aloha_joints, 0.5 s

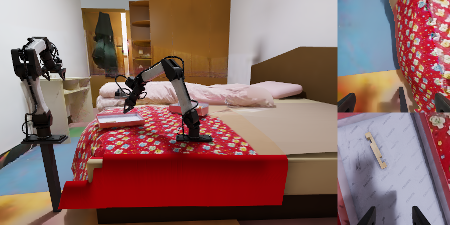R joints 54 114 90 -38 -21 -40, 233 15 100, -3 56 -83, 99 15 6, 44. L joints 13 78 99 -84 6 12, 275 455 307, 47 0 -88, -2 -100 -1, 94. Camera -961 -251 404, 97 -2 -26, -2 -100 0
[0.219, 1.353, 1.732, -1.474, 0.098, 0.214, 1.00, 0.944, 1.984, 1.567, -0.672, -0.360, -0.700, 0.46]

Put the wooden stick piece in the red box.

[0.219, 1.353, 1.732, -1.474, 0.098, 0.214, 1.00, 1.006, 2.129, 1.818, -0.830, -0.459, -0.882, 0.47]
